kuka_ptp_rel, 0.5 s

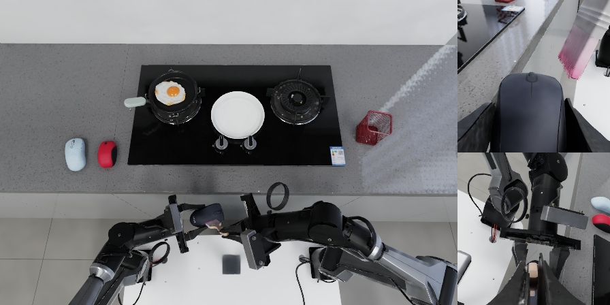R joints 62 59 -65 32 51 -63, 60 10 234, -1 84 -54, 89 25 38, 5. L joints -18 45 -12 93 -51 -65, 117 79 80, 28 -89 -35, -96 -26 -11, 52. Camera -3 4 893, 36 0 -93, -1 -100 -1

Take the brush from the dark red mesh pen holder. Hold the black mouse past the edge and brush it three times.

R: PTP_REL {A1 -0.03, A2 -0.01, A3 -0.05, A4 -0.01, A5 0.11, A6 0.01}
R: GRIP(0.0)
L: GRIP(11.3)
